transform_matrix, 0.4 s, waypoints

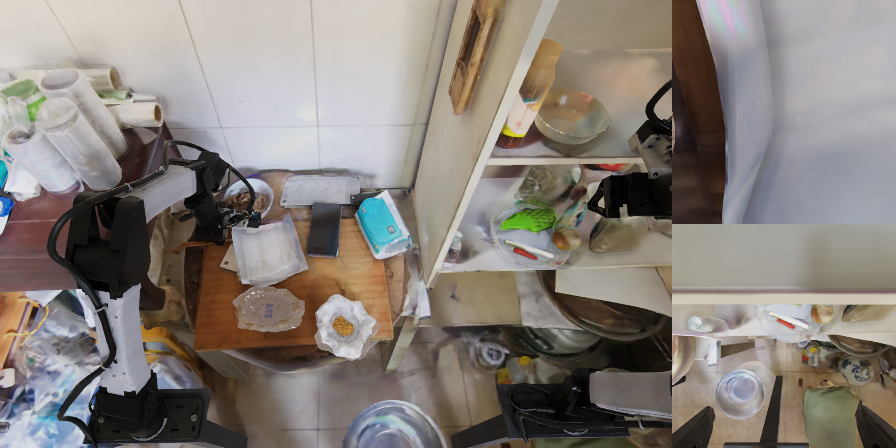R 277 -445 309, 45 0 -89, -1 -100 -1, 92. L 401 324 16, -2 -1 -100, -100 -8 2, 11. Camera -103 29 842, 55 1 -84, -1 -100 -2
right matrix: 0.891 -0.015 0.454 0.277 -0.017 -1.000 0.000 -0.445 0.454 -0.008 -0.891 0.309; gripper: 0.092
left matrix: 0.075 -0.997 -0.020 0.401 -0.997 -0.075 -0.007 0.324 0.006 0.021 -1.000 0.016; gripper: 0.011

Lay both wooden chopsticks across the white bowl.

left matrix: 0.065 -0.998 -0.016 0.402 -0.993 -0.066 0.098 0.406 -0.099 0.009 -0.995 0.027; gripper: 0.006
